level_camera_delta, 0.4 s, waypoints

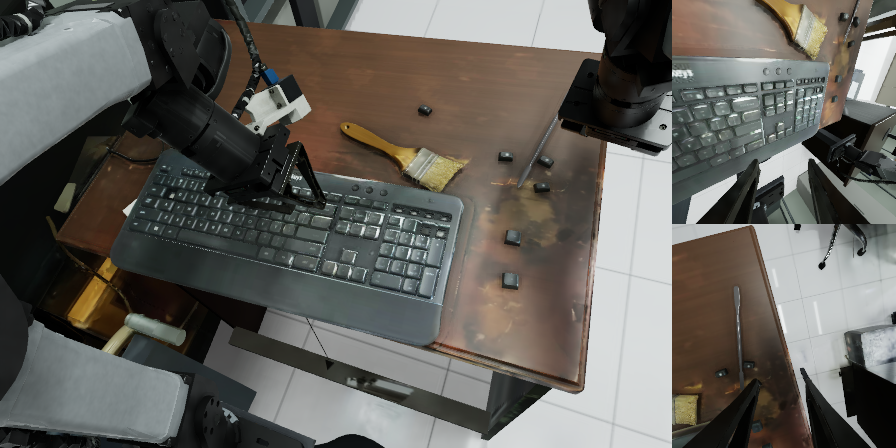R 230 462 337, 23 94 25, 83 -5 -55, 50. L -116 436 270, 50 86 -13, 81 -52 -26, 50. Camera 547, -15 87 48, 98 17 0

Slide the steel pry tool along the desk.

R501473500509500500501 L500500500500500500499
